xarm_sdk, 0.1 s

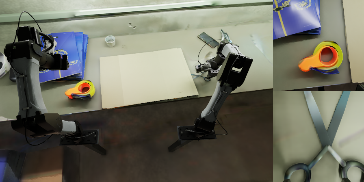R 376 -478 27, -3 10 -99, 100 6 -2, 57. L 276 374 303, 44 0 -90, 0 -100 1, 92. Camera -189 24 902, 46 -2 -89, -4 -100 0
right.set_servo_cartesian([375.9, -477.5, 26.9, -178.8, -5.9, 93.5])
right.set_gripper_position(522)
left.set_servo_cartesian([275.7, 374.0, 303.3, 179.6, -26.4, 0.4])
left.set_gripper_position(850)

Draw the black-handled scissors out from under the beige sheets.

right.set_servo_cartesian([377.1, -480.5, 28.0, -178.8, -5.4, 92.9])
right.set_gripper_position(519)
left.set_servo_cartesian([275.7, 373.9, 303.5, 179.6, -26.4, 0.3])
